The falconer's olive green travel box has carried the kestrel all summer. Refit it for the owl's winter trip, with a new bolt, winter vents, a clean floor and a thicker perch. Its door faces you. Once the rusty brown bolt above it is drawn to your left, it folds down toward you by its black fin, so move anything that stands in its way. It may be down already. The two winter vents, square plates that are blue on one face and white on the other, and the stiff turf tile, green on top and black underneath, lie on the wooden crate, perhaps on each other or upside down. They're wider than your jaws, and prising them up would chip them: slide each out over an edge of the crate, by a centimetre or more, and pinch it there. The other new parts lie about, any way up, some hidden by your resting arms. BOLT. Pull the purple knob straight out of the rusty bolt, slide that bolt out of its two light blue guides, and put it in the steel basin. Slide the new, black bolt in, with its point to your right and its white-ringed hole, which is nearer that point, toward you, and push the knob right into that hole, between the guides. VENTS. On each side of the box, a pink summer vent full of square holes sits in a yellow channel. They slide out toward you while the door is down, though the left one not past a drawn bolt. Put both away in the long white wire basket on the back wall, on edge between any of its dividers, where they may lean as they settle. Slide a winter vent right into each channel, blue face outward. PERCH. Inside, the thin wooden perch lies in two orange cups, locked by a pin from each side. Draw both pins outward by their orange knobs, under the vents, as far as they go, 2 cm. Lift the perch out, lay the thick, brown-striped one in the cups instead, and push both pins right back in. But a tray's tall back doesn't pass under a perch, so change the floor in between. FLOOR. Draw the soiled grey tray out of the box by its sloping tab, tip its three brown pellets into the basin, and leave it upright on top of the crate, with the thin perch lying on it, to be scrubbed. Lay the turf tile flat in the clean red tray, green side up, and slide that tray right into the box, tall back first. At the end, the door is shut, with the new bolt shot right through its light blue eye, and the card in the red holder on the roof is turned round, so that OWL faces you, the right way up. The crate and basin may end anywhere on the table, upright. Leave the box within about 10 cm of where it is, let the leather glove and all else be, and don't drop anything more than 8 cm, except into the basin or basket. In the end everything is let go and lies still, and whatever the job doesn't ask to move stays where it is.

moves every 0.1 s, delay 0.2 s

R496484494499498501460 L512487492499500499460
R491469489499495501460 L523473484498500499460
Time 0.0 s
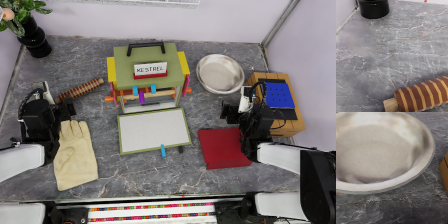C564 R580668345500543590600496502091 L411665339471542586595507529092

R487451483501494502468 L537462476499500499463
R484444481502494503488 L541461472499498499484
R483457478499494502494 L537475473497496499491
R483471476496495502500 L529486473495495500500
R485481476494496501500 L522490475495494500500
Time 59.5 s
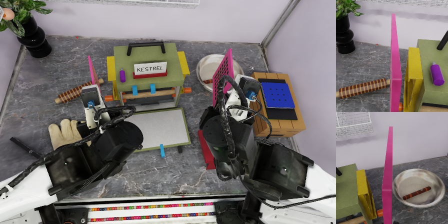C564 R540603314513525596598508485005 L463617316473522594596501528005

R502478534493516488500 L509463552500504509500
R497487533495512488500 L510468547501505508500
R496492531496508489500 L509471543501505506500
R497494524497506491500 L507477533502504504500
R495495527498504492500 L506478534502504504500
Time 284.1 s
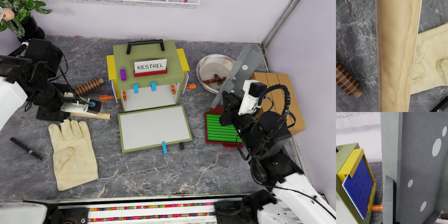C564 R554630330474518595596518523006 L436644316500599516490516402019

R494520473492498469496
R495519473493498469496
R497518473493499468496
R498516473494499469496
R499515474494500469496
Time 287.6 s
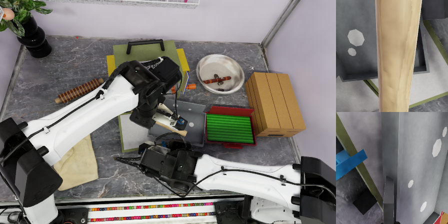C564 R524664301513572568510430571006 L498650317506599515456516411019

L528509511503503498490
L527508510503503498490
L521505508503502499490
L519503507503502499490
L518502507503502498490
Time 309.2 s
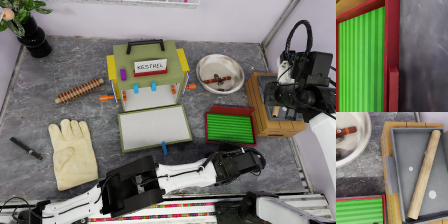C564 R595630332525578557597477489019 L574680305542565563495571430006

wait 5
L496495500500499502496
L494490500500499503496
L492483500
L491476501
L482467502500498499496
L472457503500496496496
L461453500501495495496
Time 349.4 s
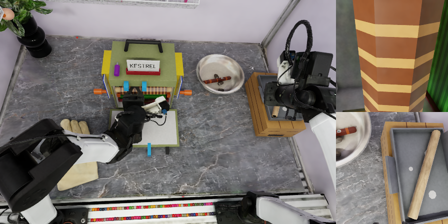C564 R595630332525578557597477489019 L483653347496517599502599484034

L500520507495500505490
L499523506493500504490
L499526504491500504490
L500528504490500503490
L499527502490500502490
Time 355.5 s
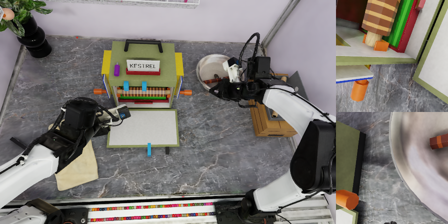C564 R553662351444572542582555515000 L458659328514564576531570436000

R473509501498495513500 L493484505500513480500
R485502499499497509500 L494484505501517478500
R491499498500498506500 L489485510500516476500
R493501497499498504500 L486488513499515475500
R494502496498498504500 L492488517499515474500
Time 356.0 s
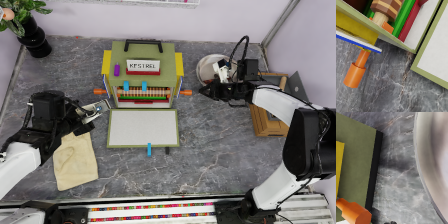C564 R545665353433564537573565518000 L448660328534565568545552427000

R494503495498498503500 L493484521501515474500
R495503495498498503500 L495484525501514474500
R496504496 L496486527501513474500
R497503498 L499489529501511475500
R498502499 L500490528502509478500
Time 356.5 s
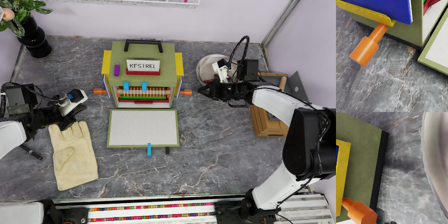C564 R544665352431563537571567519000 L440665332556560557554526420000

L502489525503508482500
L503487524505507486500
L503486522506506489500
L503488519506505491500
L503489518506504492500
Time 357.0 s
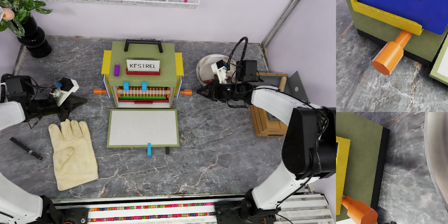C564 R543666352430562535570569519000 L439668341574547548553503415000

L502489517506504493500
L502489518507504494500
L502489519508504495500
L502489517508504495500
L501489515509504497500
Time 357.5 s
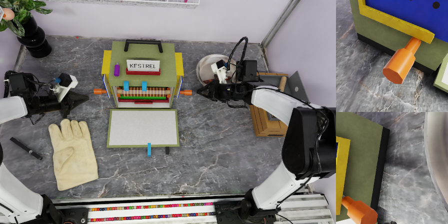C564 R543666352430562535570569519000 L439669344578543545552495415000

L501487513510503498500
L501487512511503499500
L500487511511503499500
L500488510511503500500
L500488510510503500500
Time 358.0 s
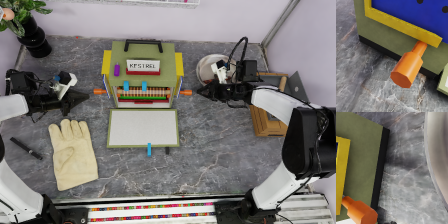C564 R543666352430562535570569519000 L439669346580540545552491415000

L500490509509503500500
L500493507507502500500
L500497503504502501500
hold
hold
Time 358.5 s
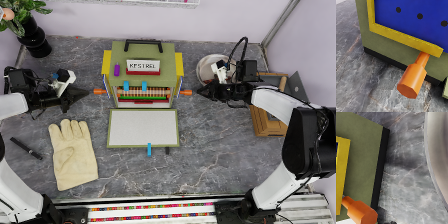C564 R543666352430562535570569519000 L439666348581536546550498413000

L500501498
L500502498
L500502498
hold
hold
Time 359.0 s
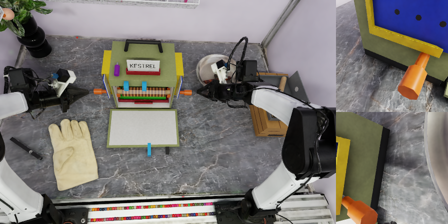C564 R543666352430562535570569519000 L439666349581536546549500413000

hold
hold
hold
R496500502501502499500 L505501504501498501500
R491501503502503498500 L509501508502497501500
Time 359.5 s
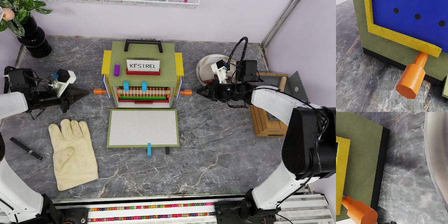C564 R543666352430562535570569519000 L439666348582536545549499413000

R486500502501503498500 L514502507502498501500
R484498501501503499500 L516504504
R487495503502502500500 L514504502
R489495502 L512503501
R490494503 L511503500
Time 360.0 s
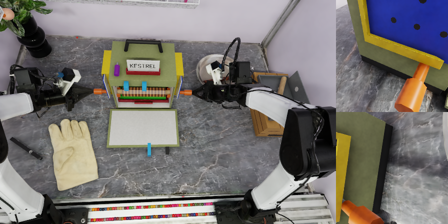C564 R538667351431564535572567518000 L444666350582535545548500412000

R489494502 L511501500
R489493501 L511500499500499501500
R489493501 L510498499
R490493501501500501500 L510498498
R489493500 L511498498
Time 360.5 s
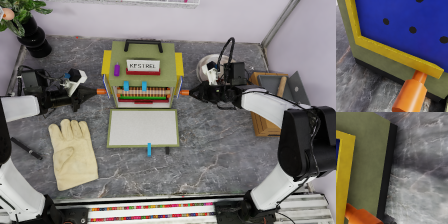C564 R535668351432564536572567517000 L448667350582536545549499413000

R492492501 L508498498
R494492501 L505496499
R496492502 L503495499
R496492502502500502500 L503495499
R496492502503499502500 L503495499
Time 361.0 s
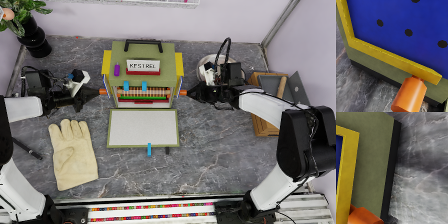C564 R532668350432565536573567517000 L450668350582536545549498413000

R496492502503499502500 L503495499
R497492502503499501500 L503495499
R497492502503499501500 L503494499
R497492502503499501500 L503494499
R497492502503499501500 L503495500
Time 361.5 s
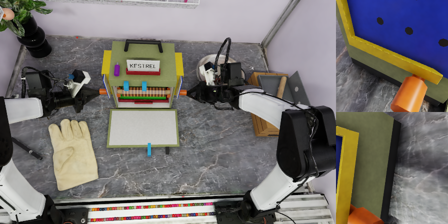C564 R532668350432565536572567516000 L450668350580537547551499414000

R497492502503499501500 L503496500
R497493502 L503497499
R497493502 L503498499
R497493502 L503498499
R497494501 L503498499
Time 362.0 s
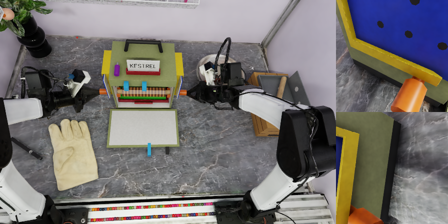C564 R532668351433565536573567516000 L450667350580537547551500414000

R497496500 L503498499
R497500498 L503498499
R497501497 L503498499
R497502497 L503498499
R497502497 L503498499
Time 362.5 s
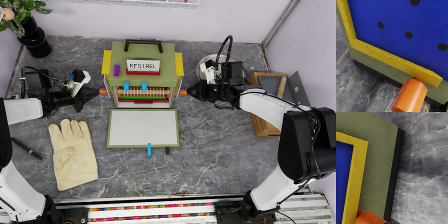C564 R532666352433563539573566518000 L450667350580537547551500414000

R497501497 L502498499
R497501498 L502498499
R497501498 L502498499
R497501498 L502498499
R497501498 L502498499
R505500497 L490496495500503498530
R513499496 L478494492500503498530
R518498496 L483480491499505498522
R523498496 L491469492497505498500
R526500499498503498500 L492466498496503500500
R525502501498505496500 L493465500496502501500
R523504503498506495500 L494469498493501501500
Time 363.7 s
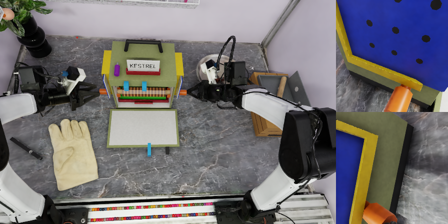C564 R533664350428560535568570522000 L449661348584533542545500410030

R523506504498507494500 L496474496492501501500
R524507506498508493500 L498471496492502501500
R525507506498509493500 L499469497493503501500
R525507506498509493500 L498469497494503501500
R522507506499508493500 L501469495494505501500
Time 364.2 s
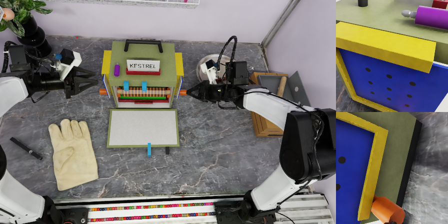C564 R532663349425557532565572524000 L452642349588530535537501407030

R516508505499506493500 L504470493493507500500
R509508503499504494500 L506473493493508500500
R506506502499503496500 L512483493492510500500
R504503502500502498500 L515498494489511500500
R501501502 L513507495488510500500
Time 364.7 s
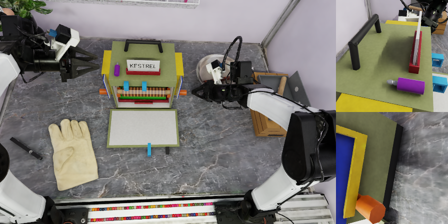C564 R537664350429561535569569520000 L457623349592528527526507404030

L511511497488507501500
L507513497489505502500
L504512500491503502500
L502513502492502502500
L499515504492501502500
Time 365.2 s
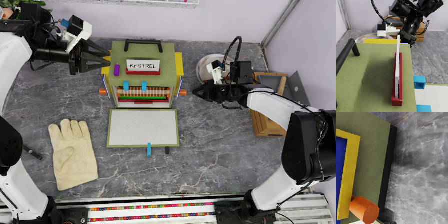C564 R538665350431563537572567518000 L468616347596525510509505401030

L497516505492500503500
L497516506492500503500
L497516506492500503500
L497516506492500503500
L494517507492499503500
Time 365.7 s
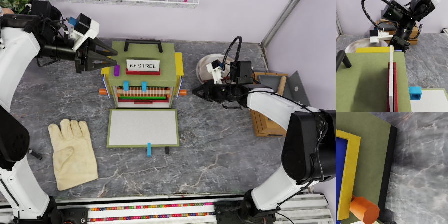C564 R538665350431563537572567518000 L473615346597524504503506400030

L491518507492498504500
L489518507492497504500
L488519507492497504500
L488519507492496504500
L488519507493496504500
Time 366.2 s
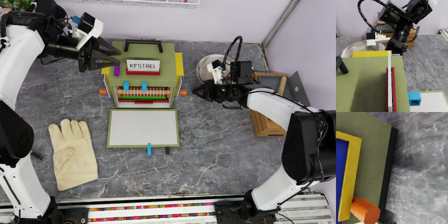C564 R538665351431562537571567519000 L475614346597524501500505400030

L490517506493497504500
L491515505494497504500
L492511504496498503500
L495504501
L499499500
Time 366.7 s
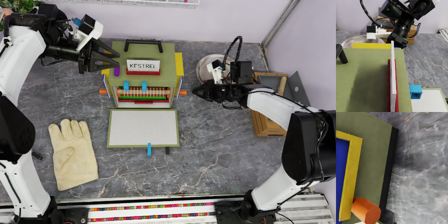C564 R538664351431562537571568519000 L473618347597525501502499400030

L500498500
L501497500
L501497500
L501498500
L501498499
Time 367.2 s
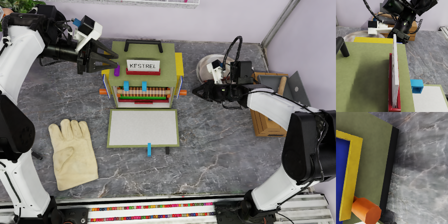C564 R538664351431562537571568519000 L472619347596527502503498400030

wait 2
L508501500502499501500
L514503502503499501500
L513502501
L515496500503499501500
L514493499504499500500
L511493498503499500500
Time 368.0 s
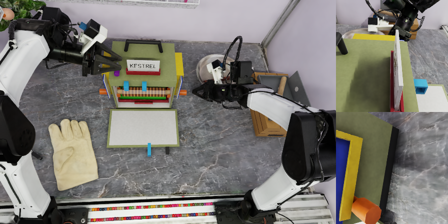C564 R538664351431562537571568519000 L475622348596528502503498400030

L511493498
L510494498
L510495496502500499500
L511495495
L511494495
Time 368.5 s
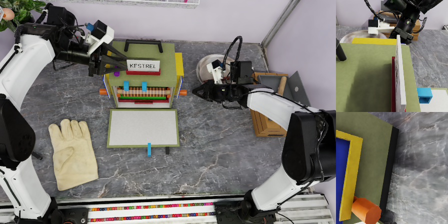C564 R538664351431562537571568519000 L479623348596528503503499400030

L510494496
L507493497
L504492497
L502492497
L502492496
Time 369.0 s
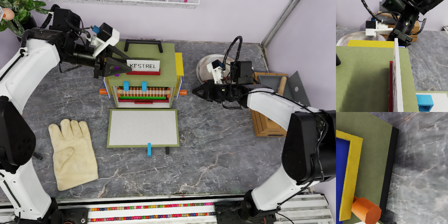C564 R538664351431562537571568519000 L482623348596527502503499400030

L502493496
L502493496
L502493496
L501496498
hold
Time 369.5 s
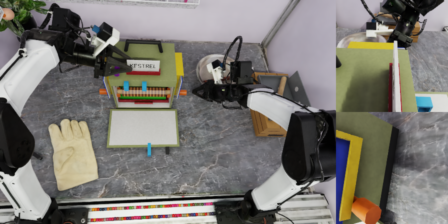C564 R538664351431562537571568519000 L483622347596527503503500400030

L500502501
L500503501
L500502500
L500502500
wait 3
L500501500499501500495
L500501500499501500495
L500501501499500500494
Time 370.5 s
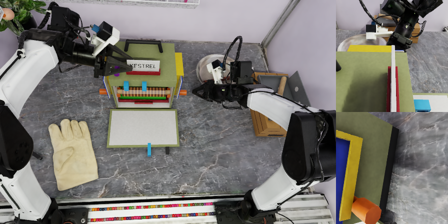C564 R538664351431562537571568519000 L483621347596527503503501400030

L500500502500500500494
L500500502500500500494
L500500502500500500494
L500501502500500500494
L500502501500500500494
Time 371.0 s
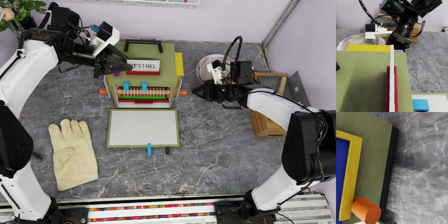C564 R538664351431562537571568519000 L483621347596527503503501400019

L500503501499500500494
L500503501499500500495
L500503501499500500495
L500501500500500500495
L500500500500500500495
